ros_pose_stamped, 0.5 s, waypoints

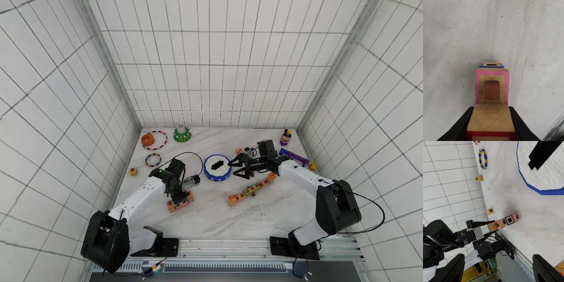R 303 -44 181, 7 89 -45, -18 -43 -89, 70. L 202 194 96, 12 -22 -97, -86 -50 1, 31. Camera -129 61 893, 65 0 -76, 0 -100 0
right_pose: {position: {x: 0.3034, y: -0.0442, z: 0.1813}, orientation: {x: -0.845, y: 0.094, z: 0.015, w: 0.526}}
right_gripper: {position: 0.0696}
left_pose: {position: {x: 0.2015, y: 0.1944, z: 0.0960}, orientation: {x: 0.860, y: -0.494, z: 0.105, w: 0.067}}
left_gripper: {position: 0.0311}

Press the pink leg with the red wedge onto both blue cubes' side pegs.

right_pose: {position: {x: 0.3032, y: -0.0442, z: 0.1810}, orientation: {x: -0.846, y: 0.094, z: 0.016, w: 0.525}}
right_gripper: {position: 0.0698}
left_pose: {position: {x: 0.2063, y: 0.1945, z: 0.0932}, orientation: {x: 0.858, y: -0.498, z: 0.106, w: 0.062}}
left_gripper: {position: 0.0000}
